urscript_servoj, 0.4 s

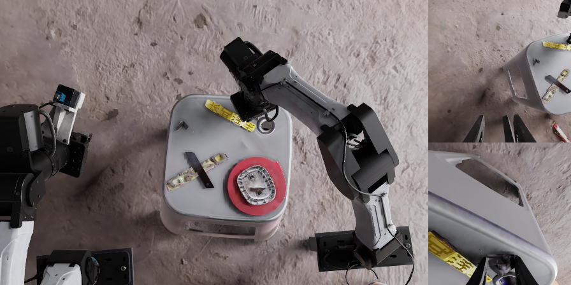R joints 32 125 89 -56 0 10, 337 -95 13, -2 0 -100, 37 -93 0, 32. L joints -5 61 64 -61 11 17, 258 256 232, 50 -23 -84, -42 -91 0, 34. Camera 60 21 1065, 19 -2 -98, -8 -100 0
servoj([0.5647, 2.1762, 1.5552, -0.9747, -0.0064, 0.1823]) # right
rq_move(168) # right
servoj([-0.0891, 1.0702, 1.1227, -1.0719, 0.1884, 0.2901]) # left
rq_move(163) # left

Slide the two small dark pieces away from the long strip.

servoj([0.5632, 2.1765, 1.5654, -0.9814, 0.0055, 0.1896]) # right
rq_move(180) # right
rq_move(158) # left
